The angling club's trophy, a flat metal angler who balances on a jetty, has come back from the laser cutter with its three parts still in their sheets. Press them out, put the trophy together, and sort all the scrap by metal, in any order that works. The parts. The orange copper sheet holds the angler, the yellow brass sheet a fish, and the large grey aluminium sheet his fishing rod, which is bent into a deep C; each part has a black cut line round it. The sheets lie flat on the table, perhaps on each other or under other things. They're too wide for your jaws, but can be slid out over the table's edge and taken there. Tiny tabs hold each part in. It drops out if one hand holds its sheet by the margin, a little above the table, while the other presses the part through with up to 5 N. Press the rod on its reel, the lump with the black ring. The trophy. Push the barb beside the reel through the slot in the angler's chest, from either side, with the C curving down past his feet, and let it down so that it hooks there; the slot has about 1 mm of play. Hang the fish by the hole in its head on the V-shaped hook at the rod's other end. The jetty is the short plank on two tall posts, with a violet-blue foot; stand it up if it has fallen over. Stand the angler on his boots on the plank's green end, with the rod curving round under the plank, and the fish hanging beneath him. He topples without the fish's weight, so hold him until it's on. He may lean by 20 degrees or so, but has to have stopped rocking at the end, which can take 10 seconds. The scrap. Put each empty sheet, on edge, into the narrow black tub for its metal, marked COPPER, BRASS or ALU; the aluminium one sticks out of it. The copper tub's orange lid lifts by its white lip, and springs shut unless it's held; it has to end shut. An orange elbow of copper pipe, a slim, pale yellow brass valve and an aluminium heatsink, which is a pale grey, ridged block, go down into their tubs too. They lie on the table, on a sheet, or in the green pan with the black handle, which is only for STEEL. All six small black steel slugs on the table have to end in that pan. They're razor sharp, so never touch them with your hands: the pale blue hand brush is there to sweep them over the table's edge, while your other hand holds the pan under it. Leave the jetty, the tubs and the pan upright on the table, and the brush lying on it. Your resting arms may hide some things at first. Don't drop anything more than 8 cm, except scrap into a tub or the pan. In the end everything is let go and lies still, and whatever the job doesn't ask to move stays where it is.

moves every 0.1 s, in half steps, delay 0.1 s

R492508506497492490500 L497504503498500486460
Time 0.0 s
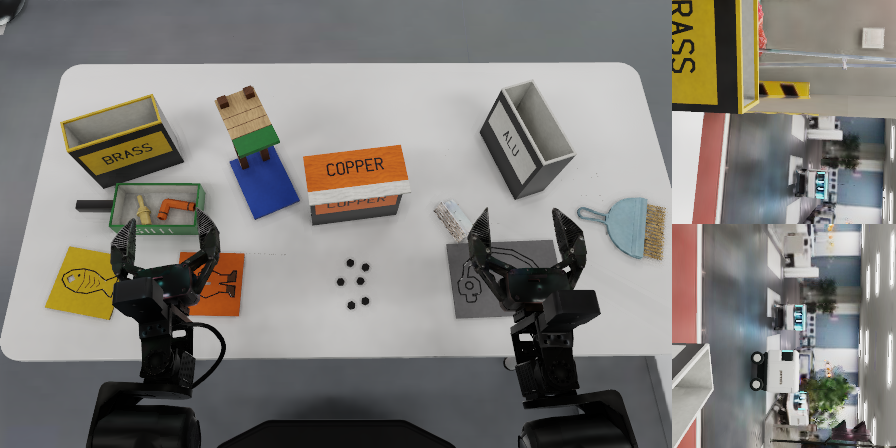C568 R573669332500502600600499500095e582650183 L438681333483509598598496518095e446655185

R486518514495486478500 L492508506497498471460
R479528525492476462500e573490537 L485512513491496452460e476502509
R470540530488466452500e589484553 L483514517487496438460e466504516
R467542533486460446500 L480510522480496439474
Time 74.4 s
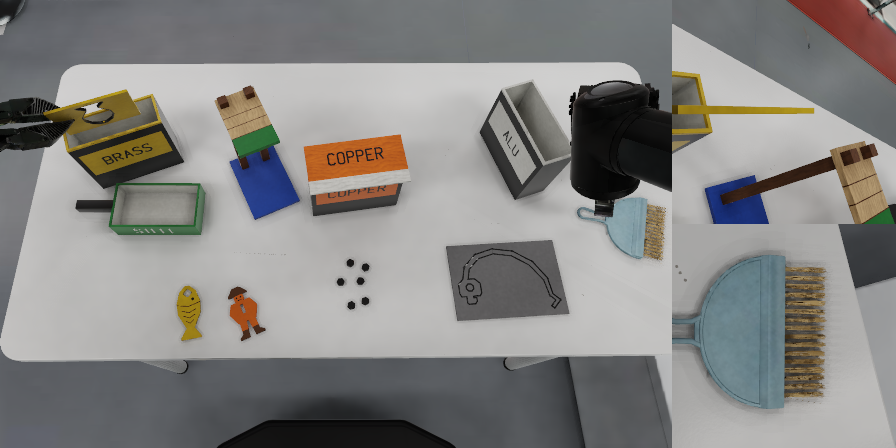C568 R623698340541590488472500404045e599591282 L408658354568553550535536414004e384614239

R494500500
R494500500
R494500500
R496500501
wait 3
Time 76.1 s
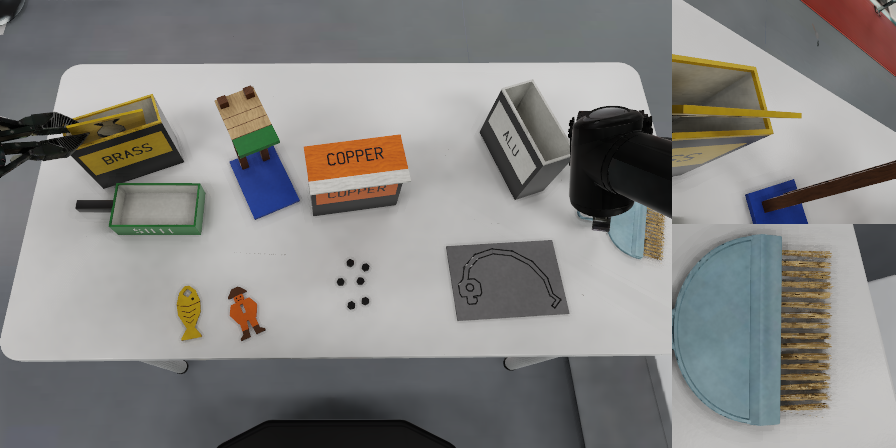C568 R628712339541591487472499404045e597601281 L405674360568553550536536414009e396622255

R503506500502500499463 L496508495498500501505
R500500500500500500472 L499508496
R499500498500500500488 L497508497
R499500498500498500488 L500508497
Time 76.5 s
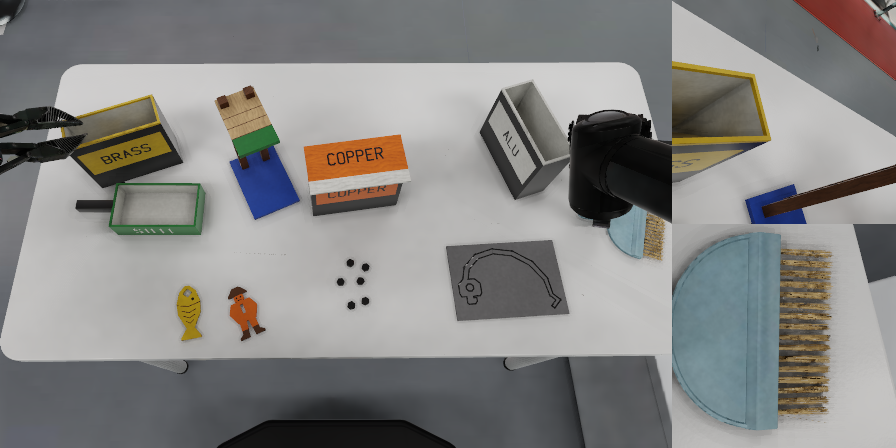C568 R628713339541590488472500404021e597602281 L404674360568553551536536414017e396622254

R498500501500498500488 L500506497
R500502500 L500504497
hold
hold
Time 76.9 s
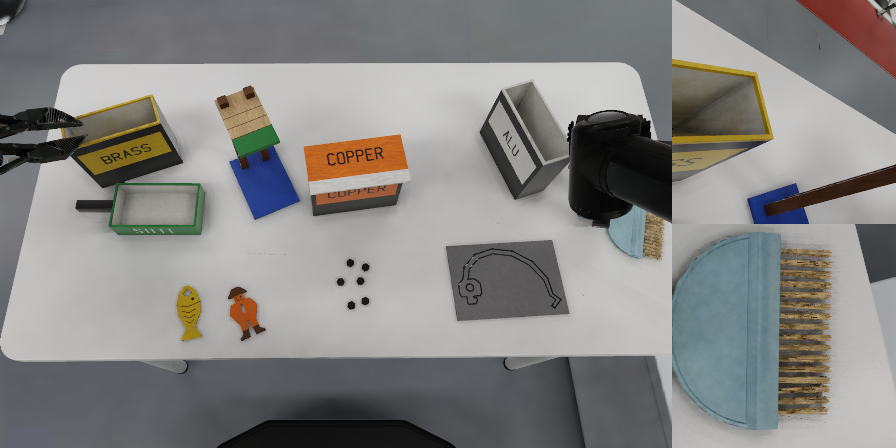C568 R628713339541590488472500404021e597602281 L404675360568554550536536414017e395622254

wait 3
L485484489
L472466479
L445480463497502518525
L432508447494506536525
L438550439480512551518
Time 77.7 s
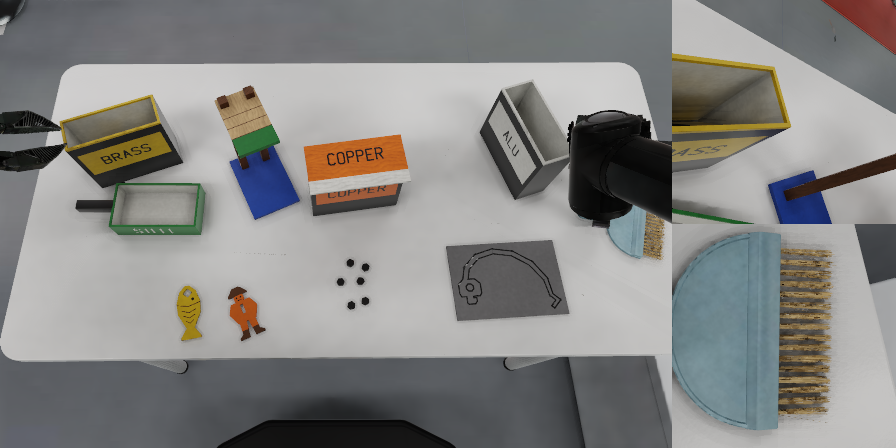C568 R628713339541590488472500404021e597602281 L396672354563561548531537412029e390619249

L453584438467516557507
L493578451458518549500
L517562462452516543500
L540534485466516531500
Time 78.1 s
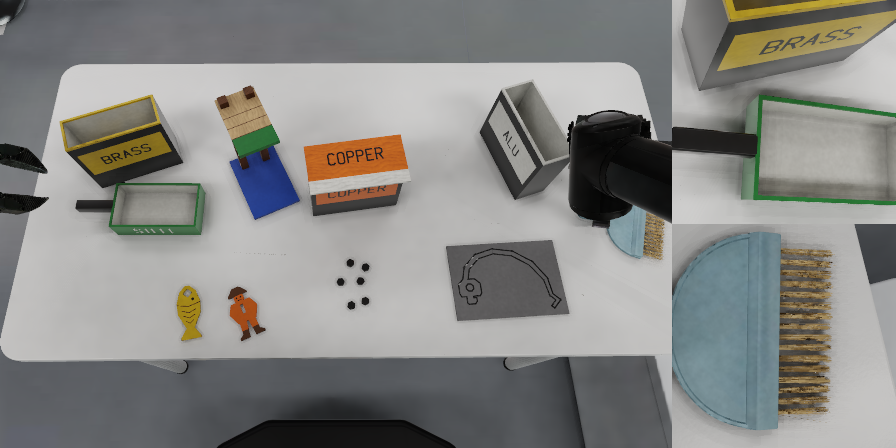C568 R628713339541590488472500404021e597602281 L388689340537590521509518402041e387615246

L546518498478514521500
L524504503491508511500
L512498508
L497496503
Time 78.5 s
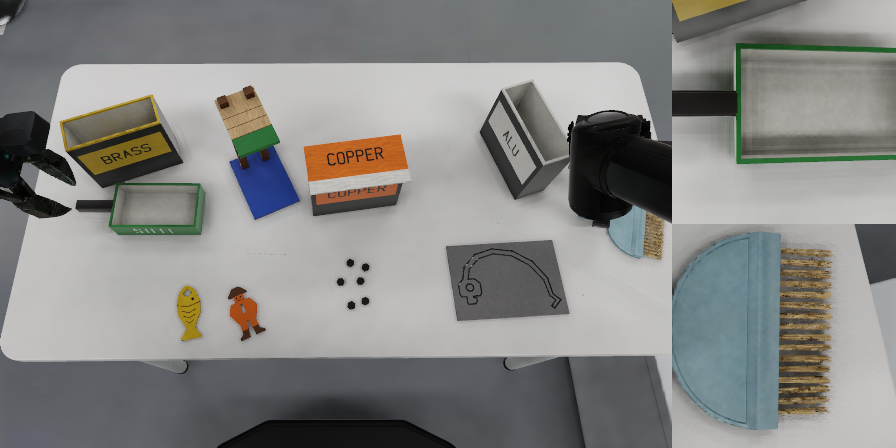C568 R628713339541590488472500404021e597602281 L394693339526596504500505400041e391616252

L498496501
L500496503
L500496503
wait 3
L500518503500498500489
L500538503500498500489
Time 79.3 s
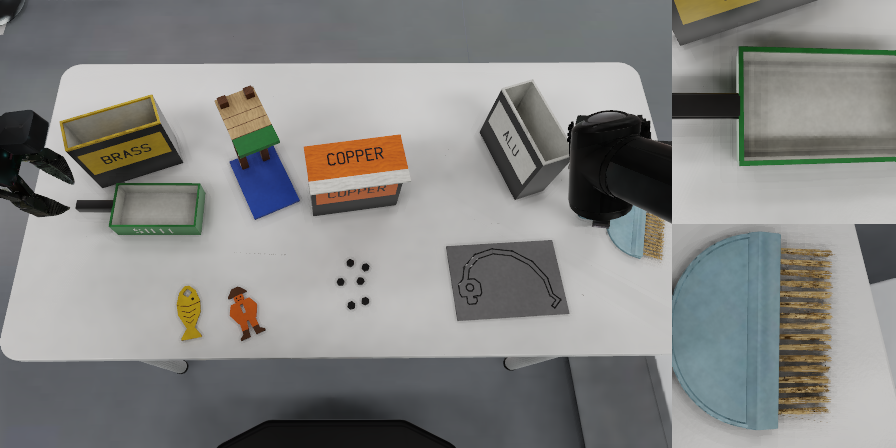C568 R628713339541590488472500404021e597602281 L394693339526596505500505400040e391616253

L504548502500500500491
L503546500
L504542499
L507538499
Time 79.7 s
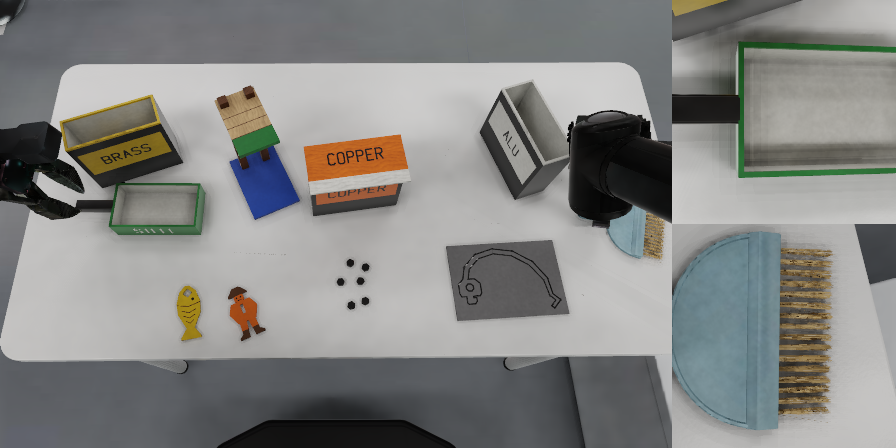C568 R628713339541590488472500404021e597602281 L395701340526596505500505400031e394618255

L507534499
L507530499
L502518499500500500476
L502508499500500500476
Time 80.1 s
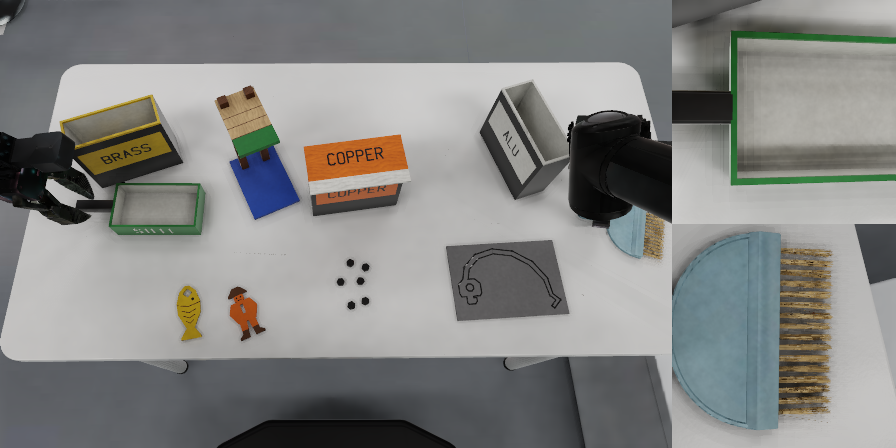C568 R628713339541590488472500404021e597602281 L396707340526596505500505400027e396620257

L499502498500500500483
L500502500500500500489
L500502500500500500489
L500502500500500500489
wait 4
L500476500
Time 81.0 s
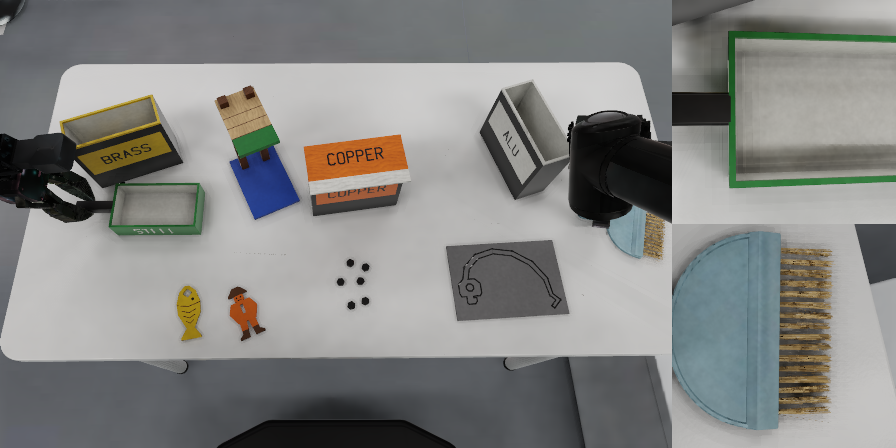C568 R628713339541590488472500404021e597602281 L396708340526596505500505400018e396620256

L500452497
L518436477
L534436456500506497490
R497474500 L559466421500508497490
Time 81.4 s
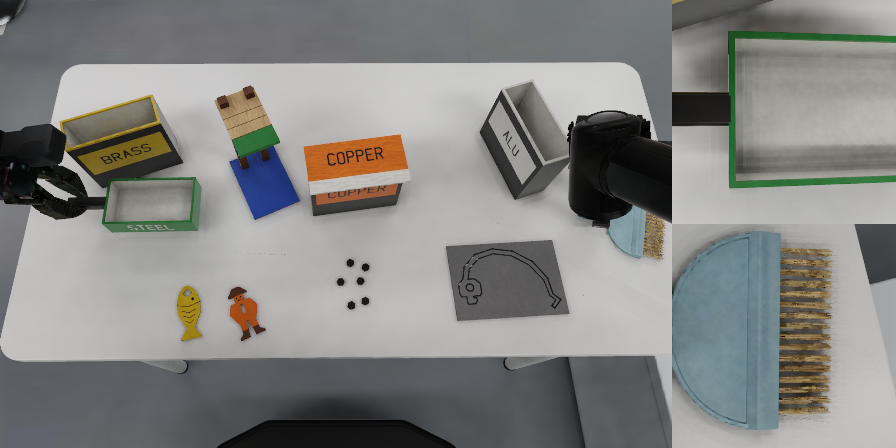C568 R628713339541590488472500404021e597601281 L398698337526596505501505400018e390617249

R497448500500500503490 L574492401
R475428495495498512490 L586508385497500497490
R455424483488494520490 L589506388497496497490
R431436477485486526490 L589506391497488497490
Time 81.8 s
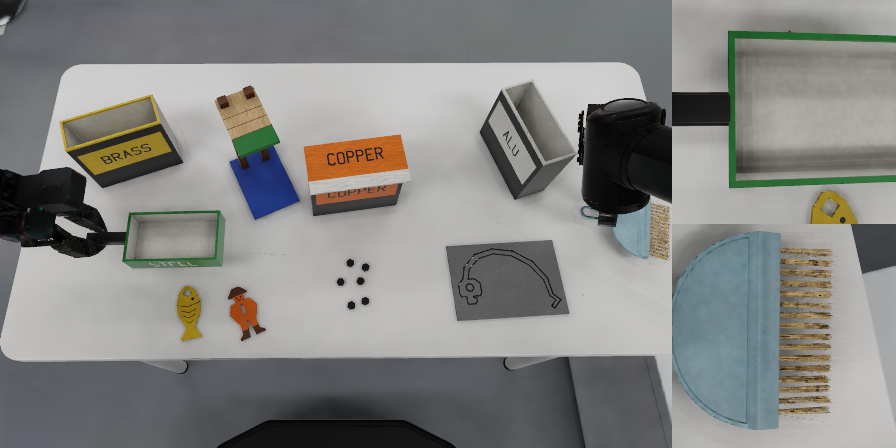C568 R624704335536592484474493404021e602593279 L412696318528596507502506400018e380608233

R424448475485482529490 L593508390497484497490
R417456473484478527490 L593510390497480497490
R417458473485476526490 L594510392499478496490
R413460477488470526490 L593510393497478497490
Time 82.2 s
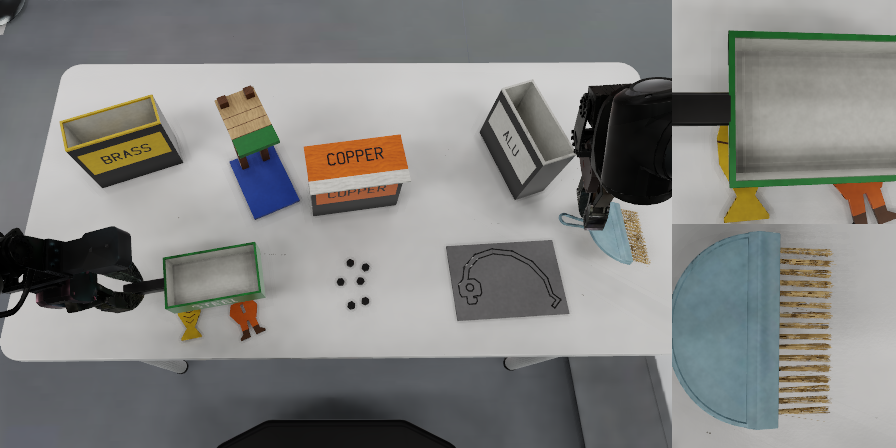C568 R608695328520595475491477403021e608584276 L430698298529595512519507402018e376597225

R412462480489468525490 L594510392497478497490
R411464484491464523490 L598508396499484496490
R409466482492462525490 L598510396497486497490
R409468485492460525490 L600510398499492496490
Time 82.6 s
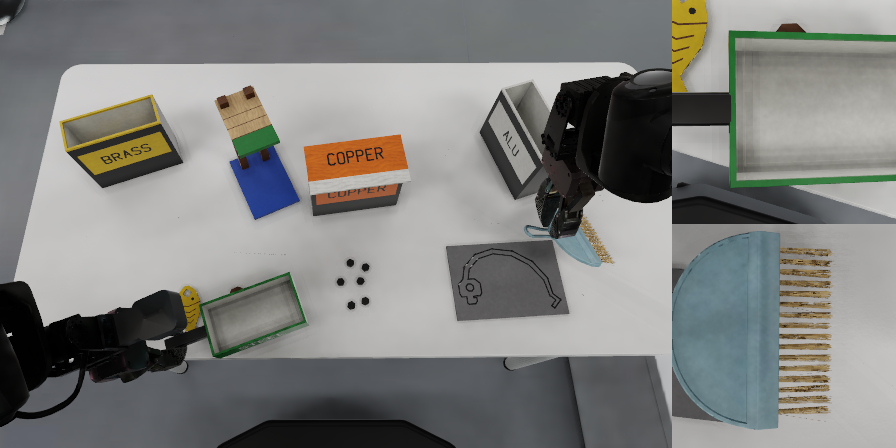C568 R589689322509595469521468408021e609580275 L448700278527595517535507407018e376598224

R407470486494458524490e483482511 L601508399499498496490
R406474488497454524490e476484515 L600512398496502495490e537616485
R409478488497452524490 L602512401498506494490e550624479
R410482490497450524490 L588536421499506496490
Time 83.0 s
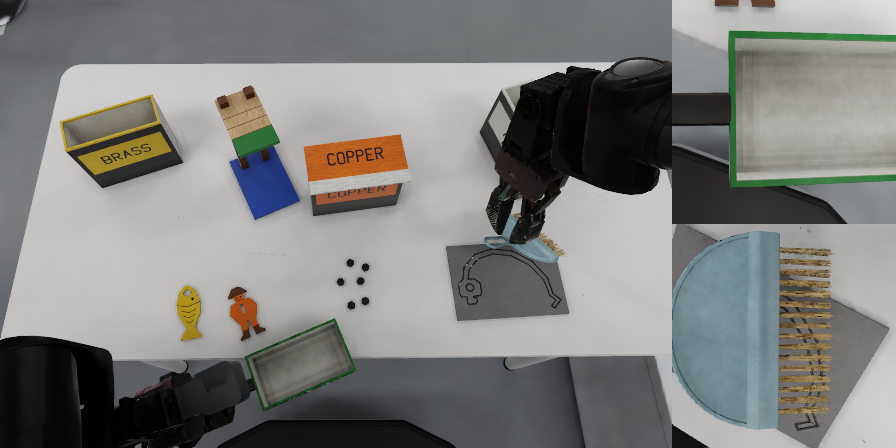C568 R569684317502594466555470422021e606578277 L467703259528594519538507408018e382617223

R406484491497448524490 L575560434496506495490
R407486489497448524490 L550582457
R407488489497448524490 L539594475
R409492491498446523490e433510533 L531598490e531536518
